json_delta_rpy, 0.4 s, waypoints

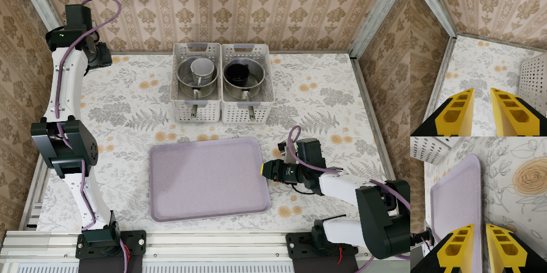R 225 -165 21, 35 62 -70, 7 -76 -64, 19. L 496 355 243, 55 11 -83, 23 -97 3, 25. Camera -161 28 956, 48 0 -88, 0 -100 0

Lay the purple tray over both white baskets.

{"right": {"position": {"x": 0.3, "y": 0.1, "z": -0.2}, "rotation": {"roll": -0.6, "pitch": 0.0, "yaw": 0.2}, "grip": 0.00}, "left": {"rotation": {"roll": 0.1, "pitch": -0.3, "yaw": 0.2}, "grip": 0.28}}
